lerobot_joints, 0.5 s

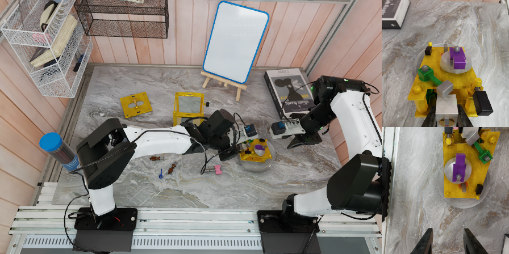R joints -9 81 75 -89 -16 -111, 214 -289 191, -5 29 -95, 98 19 0, 32. L joints -59 104 69 -5 15 15, 219 -145 133, 16 -75 -64, -98 -18 -3, 20. Camera -151 41 839, 54 -2 -84, 1 -100 2
{"right_j1.pos": -9.1, "right_j2.pos": 81.3, "right_j3.pos": 75.5, "right_j4.pos": -89.4, "right_j5.pos": -16.4, "right_j6.pos": -110.8, "right_grip.pos": 35, "left_j1.pos": -59.1, "left_j2.pos": 104.2, "left_j3.pos": 68.5, "left_j4.pos": -5.4, "left_j5.pos": 14.5, "left_j6.pos": 15.0, "left_grip.pos": 21}

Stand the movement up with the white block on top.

{"right_j1.pos": -9.1, "right_j2.pos": 81.3, "right_j3.pos": 75.5, "right_j4.pos": -89.4, "right_j5.pos": -16.4, "right_j6.pos": -110.8, "right_grip.pos": 35, "left_j1.pos": -62.0, "left_j2.pos": 93.1, "left_j3.pos": 77.2, "left_j4.pos": -49.4, "left_j5.pos": 6.7, "left_j6.pos": 22.1, "left_grip.pos": 0}
